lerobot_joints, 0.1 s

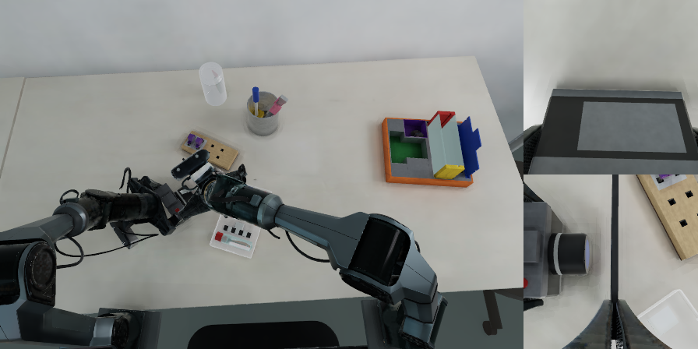R joints 59 119 -89 -16 40 34, 291 110 109, 38 28 -88, 59 -81 0, 4. L joints 8 101 -33 -69 28 -63, 286 215 40, 29 -42 -86, 82 58 -1, 98. Camera 10 -5 860, 39 -1 -92, -5 -100 -1
{"right_j1.pos": 59.4, "right_j2.pos": 119.4, "right_j3.pos": -88.9, "right_j4.pos": -15.5, "right_j5.pos": 40.4, "right_j6.pos": 33.8, "right_grip.pos": 4, "left_j1.pos": 7.7, "left_j2.pos": 100.6, "left_j3.pos": -32.8, "left_j4.pos": -69.3, "left_j5.pos": 27.8, "left_j6.pos": -62.9, "left_grip.pos": 99}

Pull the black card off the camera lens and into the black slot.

{"right_j1.pos": 55.9, "right_j2.pos": 115.1, "right_j3.pos": -89.5, "right_j4.pos": -14.3, "right_j5.pos": 43.6, "right_j6.pos": 31.4, "right_grip.pos": 0, "left_j1.pos": 8.2, "left_j2.pos": 99.9, "left_j3.pos": -33.0, "left_j4.pos": -68.5, "left_j5.pos": 28.9, "left_j6.pos": -64.1, "left_grip.pos": 100}
